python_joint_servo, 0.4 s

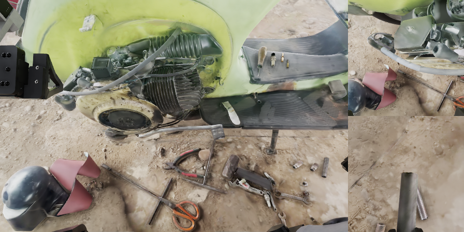R joints -66 120 54 12 -18 -11, 231 -590 160, 51 -38 -77, -72 -67 -15, 18. L joints 14 76 98 -85 7 11, 268 257 506, 45 0 -89, 1 -100 0, 92. Camera 55 0 755, 52 0 -86, 0 -100 0
right.servo_j([-1.150, 2.087, 0.938, 0.211, -0.316, -0.183])
right.gripper.move(0.018)
left.servo_j([0.237, 1.324, 1.711, -1.485, 0.118, 0.199])
left.gripper.move(0.092)

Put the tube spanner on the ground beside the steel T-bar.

right.servo_j([-1.182, 2.305, 1.115, 0.266, -0.313, -0.327])
right.gripper.move(0.002)
